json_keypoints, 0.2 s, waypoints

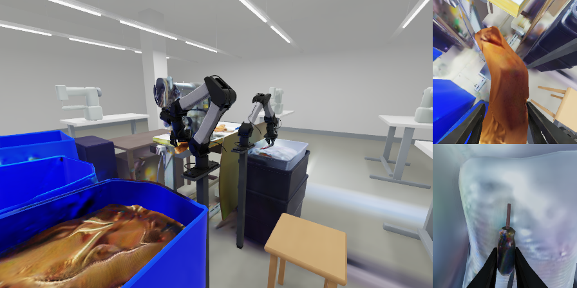R -37 -709 -66, -3 -25 -97, -100 6 2, 27. L 192 149 87, 26 -48 -84, -83 -55 6, 66. Camera -524 910 369, 53 -81 -26, -84 -55 0
{"right": {"points": [-33.4, -679.6, 50.5, -13.4, -710.8, -66.1, -60.4, -708.1, -65.3]}, "left": {"points": [161.2, 206.9, 187.7, 156.4, 125.7, 89.7, 227.6, 173.2, 84.3]}}

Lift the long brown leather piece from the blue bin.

{"right": {"points": [-35.7, -686.0, 51.7, -27.1, -720.0, -63.5, -47.1, -719.4, -63.4]}, "left": {"points": [155.4, 157.6, 187.8, 166.7, 81.6, 92.7, 207.9, 105.0, 90.6]}}
